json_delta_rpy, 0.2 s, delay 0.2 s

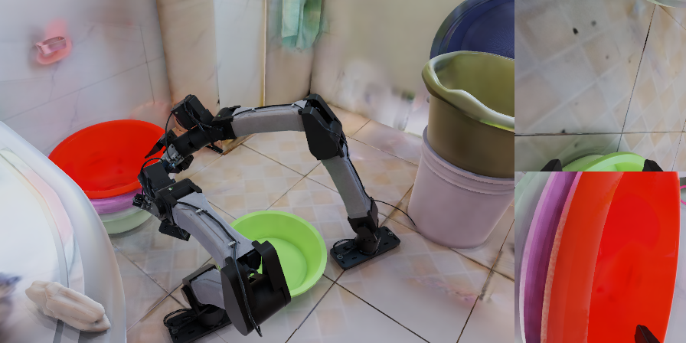R 386 225 205, 40 72 -57, 42 41 81, 51. L 197 206 154, 54 -29 -79, 52 -62 59, 58. Camera -491 362 875, 68 -35 -64, -45 -89 0

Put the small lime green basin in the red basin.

{"right": {"position": {"x": -12.6, "y": -23.5, "z": 8.3}, "rotation": {"roll": 0.0, "pitch": -0.4, "yaw": -0.7}, "grip": 0.63}, "left": {"position": {"x": -5.9, "y": -4.5, "z": -3.8}, "rotation": {"roll": 1.3, "pitch": 1.3, "yaw": -7.4}}}
